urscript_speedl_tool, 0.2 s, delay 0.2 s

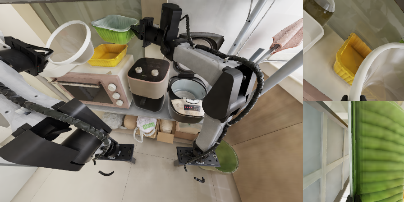R -89 80 518, -85 -16 51, -14 99 8, 4. L -399 119 353, 5 15 99, 71 -70 7, 14. Camera 557, -2 76 65, 100 3 0

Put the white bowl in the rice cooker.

speedl(in_tool([-0.045, 0.038, 0.123, -0.07, -0.07, -0.02]), a=5) # right
rq_move(255) # right
speedl(in_tool([0.000, 0.000, 0.000, 0.00, 0.00, 0.00]), a=5) # left
rq_move(255) # left
